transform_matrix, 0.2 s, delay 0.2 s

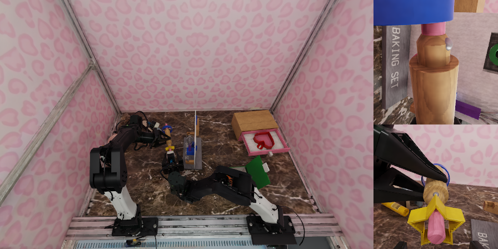R 298 145 135, 98 18 -2, 18 -98 2, 56. L 372 167 161, 17 -87 -46, 11 -45 89, 28. Camera -114 59 873, 64 1 -77, -1 -100 -2
right matrix: 0.012 0.177 0.984 0.298 0.020 -0.984 0.177 0.145 1.000 0.018 -0.015 0.135; gripper: 0.056
left matrix: 0.979 0.108 0.171 0.372 0.201 -0.449 -0.870 0.167 -0.017 0.887 -0.462 0.161; gripper: 0.028

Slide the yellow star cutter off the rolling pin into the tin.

right matrix: 0.014 0.187 0.982 0.310 0.025 -0.982 0.187 0.150 1.000 0.022 -0.019 0.136
left matrix: 0.979 0.108 0.170 0.372 0.201 -0.449 -0.870 0.167 -0.017 0.887 -0.462 0.161; gripper: 0.023
